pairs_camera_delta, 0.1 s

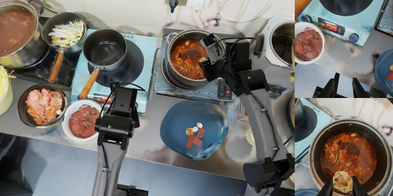R 210 -131 862, -32 -33 89, 87 -48 14, 32. L -84 63 789, -9 -3 100, 98 -20 8, 31. Camera 1018, 0 -32 -95

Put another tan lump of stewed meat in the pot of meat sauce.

R: position x=-19 y=-38 z=+42 rotation rx=+3.2 ry=-2.3 rz=+3.4 grip=-2 | L: position x=+0 y=+0 z=+0 grip=-1
